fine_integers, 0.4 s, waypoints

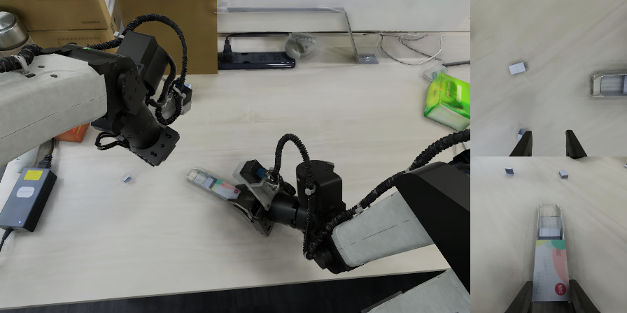R 269 -50 17, 49 74 -46, 83 -56 -1, 31. L 342 103 85, 22 -7 -97, -60 -79 -7, 29. Camera 44 1 543, 52 -9 -85, -9 -99 5
26921,-5041,1692,-20594,-10903,-12465,3102,34224,10267,8492,-29520,10101,-3597,2943

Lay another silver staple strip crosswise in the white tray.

26945,-5040,1720,-20587,-10895,-12490,2800,34333,18911,7010,-29014,11593,-1119,4550
